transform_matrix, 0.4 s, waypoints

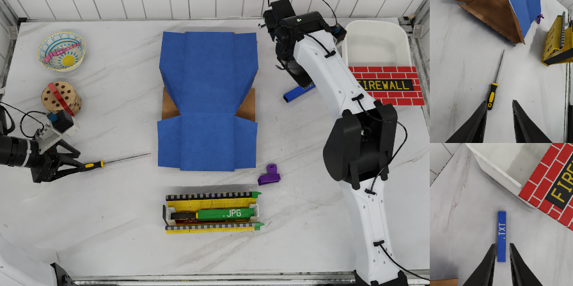R 516 -225 78, 26 -42 -87, -84 -54 1, 24. L 292 313 72, 12 -69 -72, -85 -44 28, 41. Camera -7 6 846, 40 0 -91, -1 -100 0
right matrix: 0.471 -0.844 0.257 0.516 -0.731 -0.537 -0.422 -0.225 0.494 0.011 -0.869 0.078; gripper: 0.024
left matrix: 0.510 -0.852 0.118 0.292 -0.578 -0.441 -0.687 0.313 0.637 0.282 -0.717 0.072; gripper: 0.041

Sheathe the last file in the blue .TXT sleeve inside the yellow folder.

right gripper: 0.025
left matrix: 0.150 -0.969 0.197 0.299 -0.604 -0.248 -0.758 0.313 0.783 -0.006 -0.622 0.076; gripper: 0.042
